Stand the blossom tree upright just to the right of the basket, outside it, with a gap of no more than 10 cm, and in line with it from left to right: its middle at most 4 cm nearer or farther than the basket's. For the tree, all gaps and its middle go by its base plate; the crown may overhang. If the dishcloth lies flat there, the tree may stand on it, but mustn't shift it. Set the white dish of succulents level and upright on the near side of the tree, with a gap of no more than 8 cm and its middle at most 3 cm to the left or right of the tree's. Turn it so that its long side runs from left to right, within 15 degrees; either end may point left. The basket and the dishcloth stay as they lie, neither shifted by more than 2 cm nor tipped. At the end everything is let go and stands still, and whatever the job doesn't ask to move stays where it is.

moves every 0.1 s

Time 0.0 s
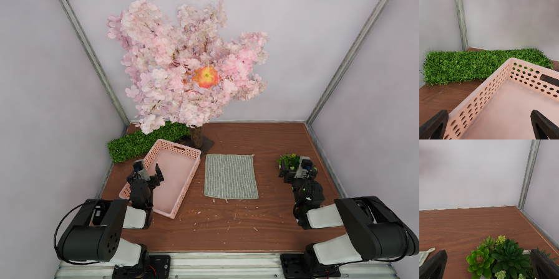C550 R593664356515504599599495485092 L427672355477519595597495525091

R502500501497497498500 L502499502500502500500
R503501502495495497500 L503497504501504500500
R507500504488487493500 L509494511502509500500
R509498507483480489500 L512491517503513500500
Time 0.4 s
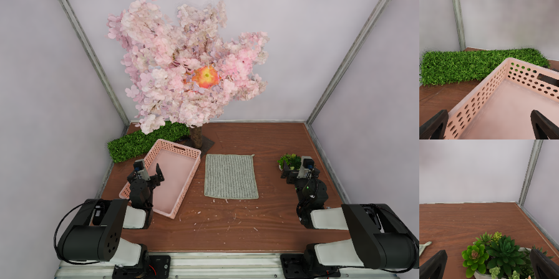C550 R597664356512511599599491489092 L428672356480519596598494521091

R509500510476473486500 L519485526504520500500
R503510509470466484500 L525481532505526500500
R498523505463463484500 L531481536506532501500
R496528499461461485500 L536486537505535501500
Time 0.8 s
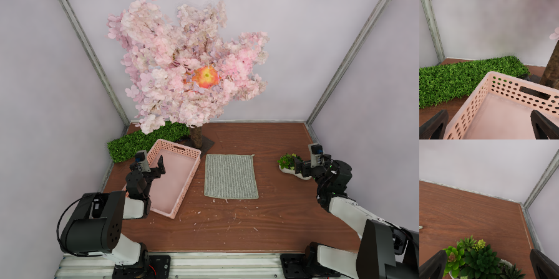C550 R605660363493532595596475515092 L433667366501513599600492500091

R495528495461461485500 L539492536505537501500
R497530492461461486500 L541493535505539501500
R498529487461462486500 L541494534506539501500
R500525484462463487500 L540494532507539501500
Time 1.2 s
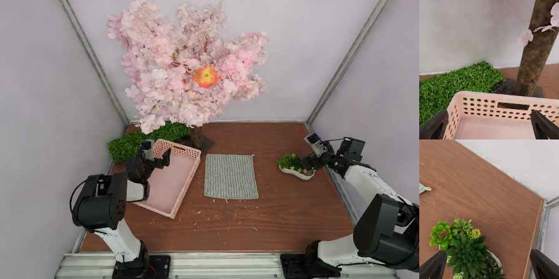C550 R609663368475564572580471553092 L443665379535508593594493466091

R501520481462463487500 L539497529507538501500
R503517479462464487500 L537499526506538501500
R506517476462466487500 L532500522505534501500
R506516473462467487500 L528501518504531501500
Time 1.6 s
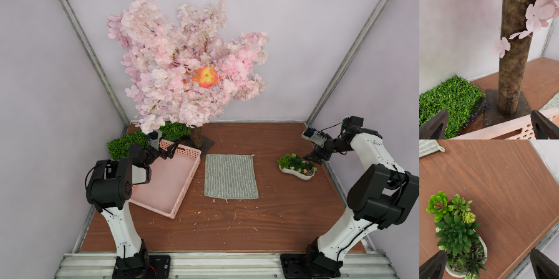C550 R614665372469584545557479579092 L452664390561502579579496439091

R500521470467473490500 L523503512503526500500
R492525470472478493500 L519505509501522500500
R486525470479485498500 L515506505500517500500
R488520478486491500500 L511505502499513500500
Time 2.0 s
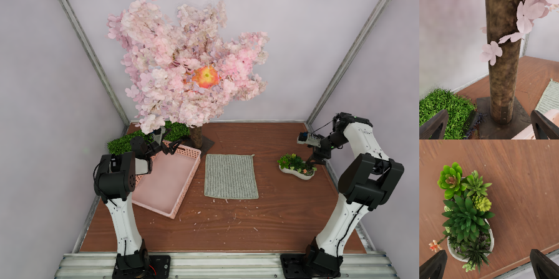C550 R615672369472595517537494593092 L457664395576499564564499424091

R492511485491495501500 L507504499499508500500
R494507488493497501500 L505505499498505500500
R493506488494497502500 L503506499498503500500
R492506489494498502500 L502506500498503500500
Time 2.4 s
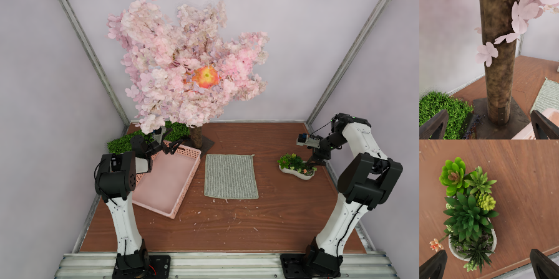C550 R615673368474595514535496594092 L458664395580499561561500420091

R492505489494498503500 L501505500498502500500
R492505489494498503500 L501505501
R492504490494498503500 L501505501
R492504490494498503500 L501504501
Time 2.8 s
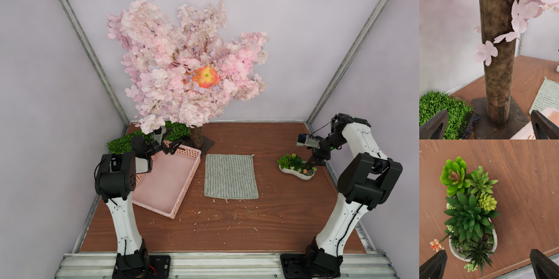C550 R615674368474595514535496594092 L458664395580499560560499420091

R492504490494498503500 L501504501
R492504490494498503500 L501504501
R492504490494498503500 L501504501
R493504491495498502500 L501504501
R496502494497499502500 L501504501
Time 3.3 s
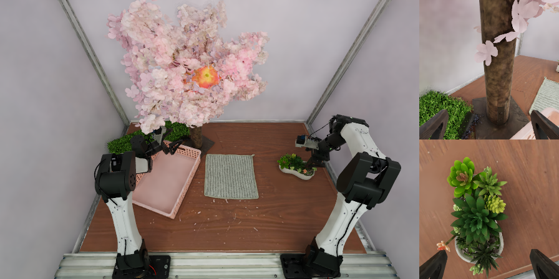C550 R614675366472596510534500594092 L458664395580499560560499420091

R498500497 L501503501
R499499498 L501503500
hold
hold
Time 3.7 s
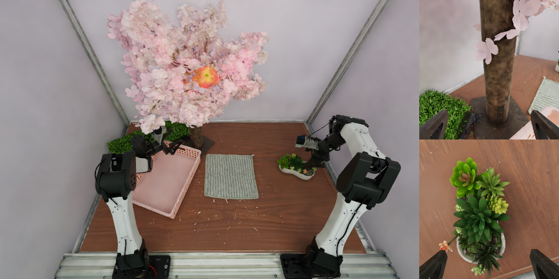C550 R613675366472596509533501594092 L459665395580500559559498420091

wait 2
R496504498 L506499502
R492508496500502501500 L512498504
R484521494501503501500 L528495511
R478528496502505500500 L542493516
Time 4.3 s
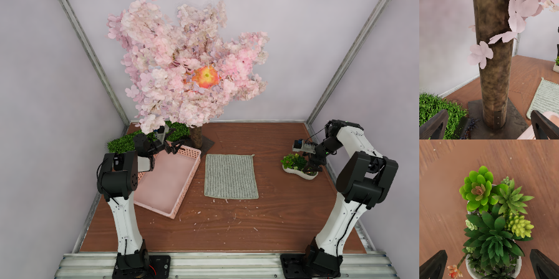C550 R610682362470595503533508594092 L464664396582500557557498418091

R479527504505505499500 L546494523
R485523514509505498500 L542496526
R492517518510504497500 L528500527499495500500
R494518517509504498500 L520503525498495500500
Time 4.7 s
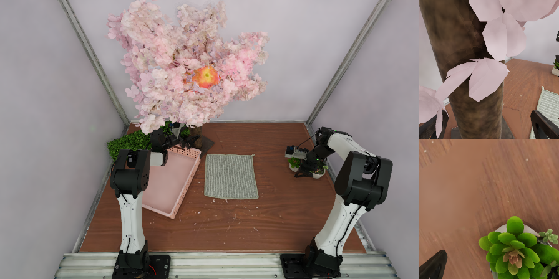C550 R606690362471596506536505593092 L480662402584499554554499416091

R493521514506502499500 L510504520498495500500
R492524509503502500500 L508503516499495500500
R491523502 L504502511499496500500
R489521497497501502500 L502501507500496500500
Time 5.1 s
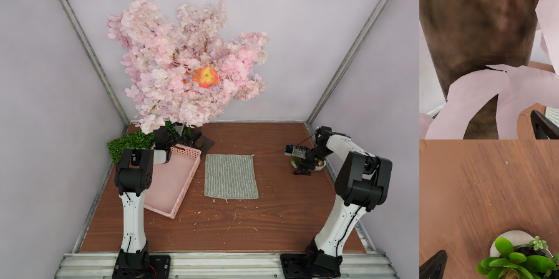C550 R607691366474595514537497593092 L482663406583500556556498417091

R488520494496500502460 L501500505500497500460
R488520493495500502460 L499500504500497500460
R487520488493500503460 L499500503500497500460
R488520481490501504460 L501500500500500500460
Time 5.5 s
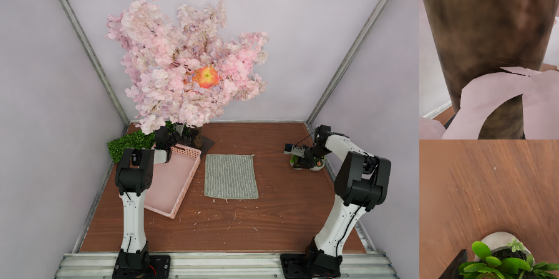C550 R607691370475595519536491593037 L482663407581500559559498419054

R488521479489501504460 L501499500500500500460
R490521480489501503472 L501500500500499500460
R490524480489500503487 L501499500500500500460
R491522481489501502494 L501500500500499500460
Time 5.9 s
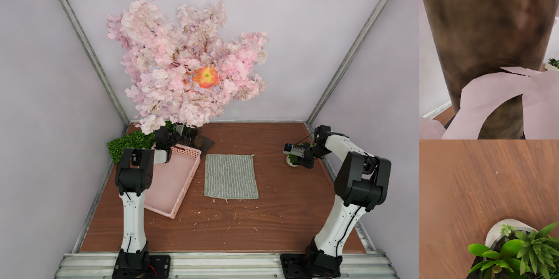C550 R606691370473594519536491593006 L482663407581500559559498419053

R493522480489501502495
R493522480489501502495
R493522481489501502495
R493522480489501502495
R493522480489501502495
R493522480489501502495
R493522480489501502495
R493522480489501502495
R493522480489501502495
R493522480489501502495
R495514488493501501518
R498506495497500501518
R499502498499500500514
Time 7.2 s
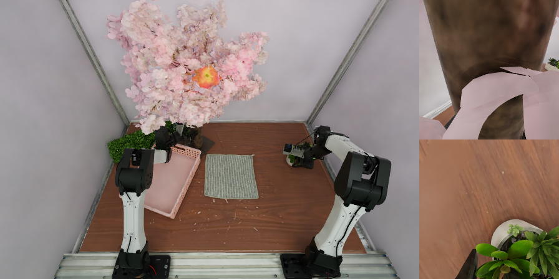C550 R605691368472595517536494593022 L482663407581500559559498419053

R502497504
R503490506
R504482506500500499500
R505461504497501500540
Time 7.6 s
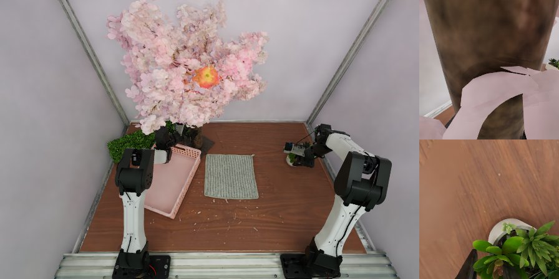C550 R605687369472595517536494593031 L482663407581500559559498419053

R507444501494501500540
R506444497493511501540
R503452491491521502530
R500476488490539503522
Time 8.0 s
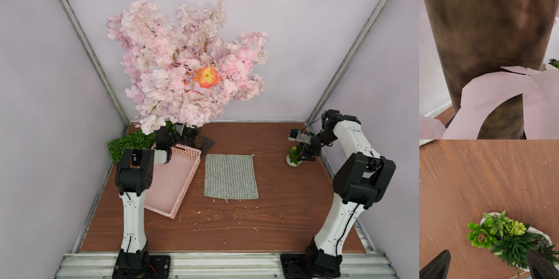C550 R606672372473595517545497589087 L482663407581500559559498419053

R501485493492553502507
R502488501497563500500
R502483509502568498500
R503480517505571497500
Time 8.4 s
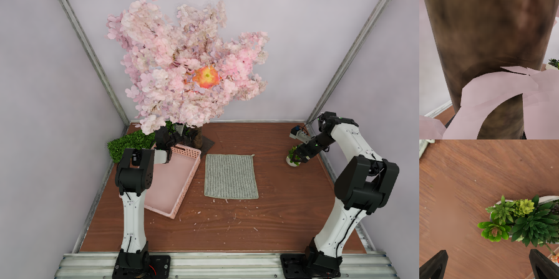C550 R605672369482597517585506553090 L482663407581500559559498419053

R506480520507573496500
R508482520507574496500
R509484517507574496500
R510483515507575496500
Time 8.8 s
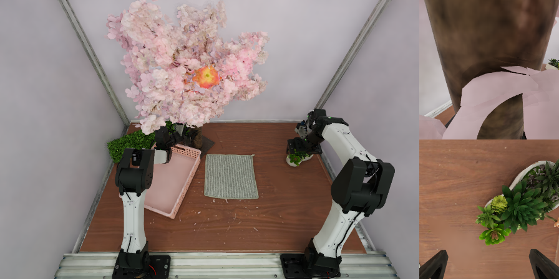C550 R603671372501598521600501491090 L482663407581500559559498419053

R511482515508575495500
R512483516508572495500
R511490513505568496500
R513503507503555496500
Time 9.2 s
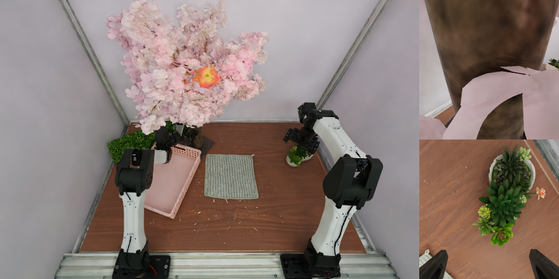C550 R603668377517597519575500434090 L482663407581500559559498419053

R515510504502543496500
R515513501502529496500
R515511504504518496500
R512504507505511495500
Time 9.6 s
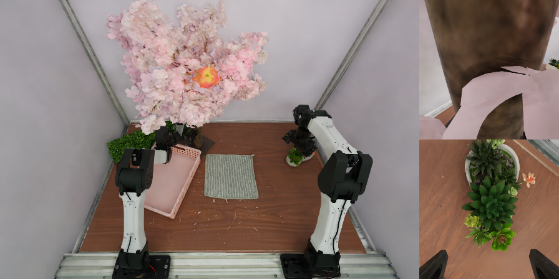C550 R605672376521597511557497418090 L482663407581500559559498419053

R511500507505507495500
R510498507505505495500
R510498506504505495500
R509498506504504496500
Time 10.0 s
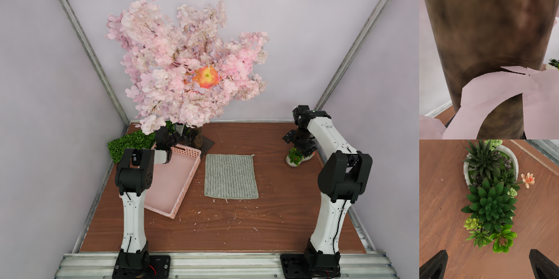C550 R605673377522597512554498416090 L482663407581500559559498419053

R509498505504504496500
R509498505504504496500
R509498505504503496500
R509498505503503496500
R508498505503503496500
R508498505504503496500
R508498505504503496500
R508498505503503496500
R508497505504503496500
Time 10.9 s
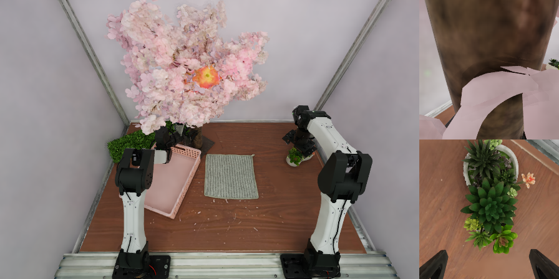C550 R605673377522597512554498416090 L482663407580500559559497420053

R508497505504503496500
R509497505504503496500
R508497505504503496500
R508497505503503496500
R508497505503503496500
R509497505503503496500
R508497505503503496500
R508497505503503496500
R508497505503503496500
R509497505503503496500
R508497505503503496500
R507497505503503496500
R507497505503503496500
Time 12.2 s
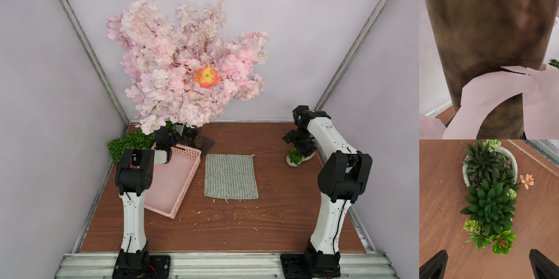C550 R605673377523597512553498416090 L482663407580500559559497420053

R507497505503503497500
R507497505503502497500
R506497505503502497500
R510503507504502497500
R514508509504502496500
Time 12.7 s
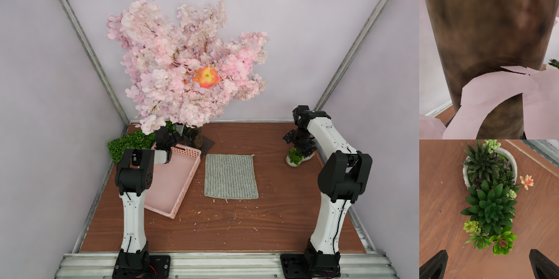C550 R606674377523596512553498415090 L482663407580500559559497420053

R523522512504503496500
R532534514504503495500
R533544515503503495500
R530547516503501495500
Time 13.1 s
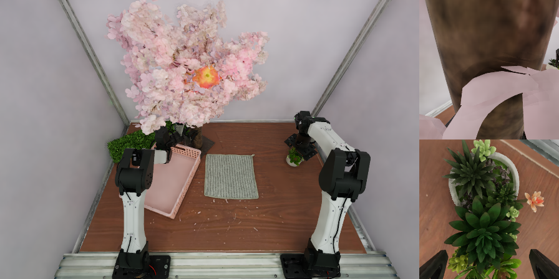C550 R611682378524596511551497414090 L482663407580500559559497420053

R522538517504500496500
R517529516505499496500
R515520514506500496500
R514516511505500496500
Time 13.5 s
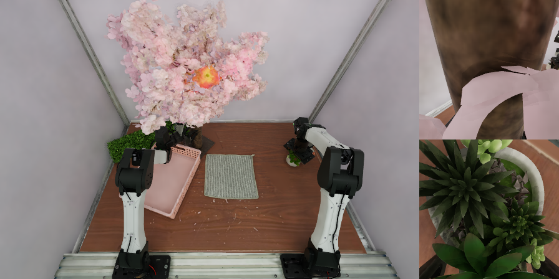C550 R615694381525596512551498414090 L482663407580500559559497420053

R512510509504501497500
R511506507503501497500
R510503505503501497500
R509501504502501497500
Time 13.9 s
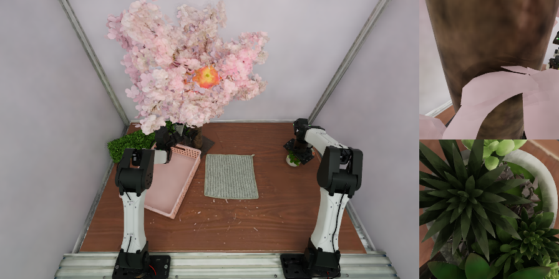C550 R615696382525596514551499414090 L482663407580500559559497420053

R509501503502501497500
R509501502502501497500
R509501502502501497500
R509501502502501497500
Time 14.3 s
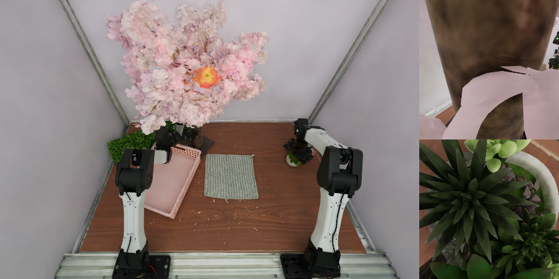C550 R615696382525596514551499414090 L482663407580500559559497420053

R509501501501501497500
R509501501501501497500
R508500501
R507500501
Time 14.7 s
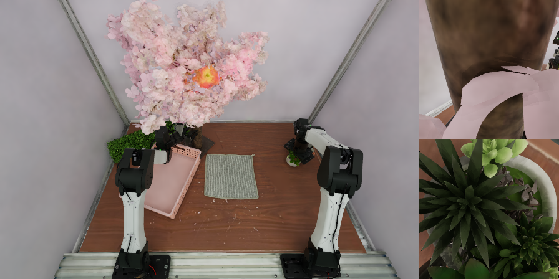C550 R616696382526596514551499414090 L482663407580500560559497420053

R506500501
R506500501
R506500501
R506501501
R504501500
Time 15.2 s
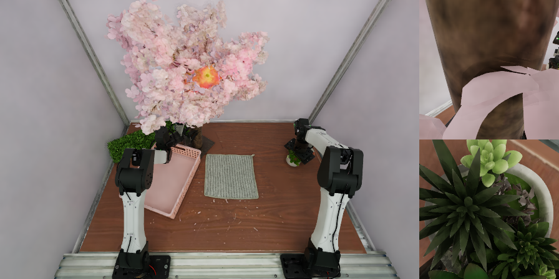C550 R617696383527595515550499414090 L482663407580500560559497420053

R502501500
hold
hold
hold
R500501500500500500460
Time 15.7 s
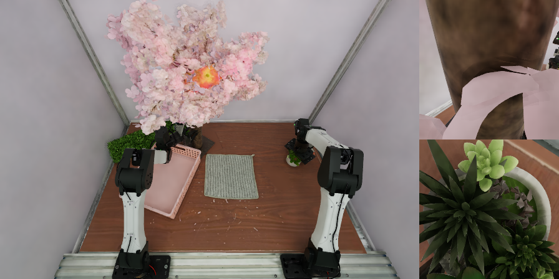C550 R618696383528595515550499414082 L482663407580500560560497420053

R500501500500499500460
R500501500500500500460
R500501500500500500460
R500501500500500500460
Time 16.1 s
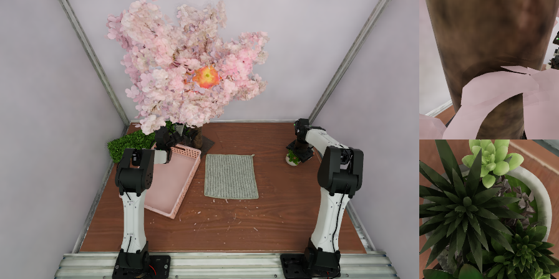C550 R618696383528595515550499414067 L482663407580500560560497420053

R500500500500500500460
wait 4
R500494500
R500488500
R499469500
R499450500
R489442494502492500490
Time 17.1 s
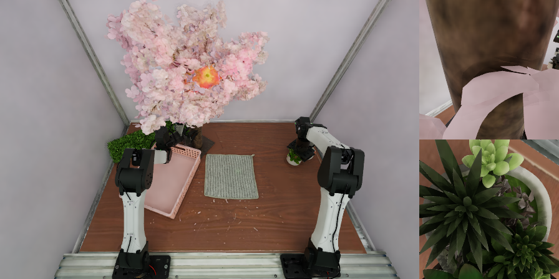C550 R617692382528595512551496414067 L482663407580500560560497420053

R480441489504484500490
R463454473503472500490
R450461467505463501490
R440467468507457502490
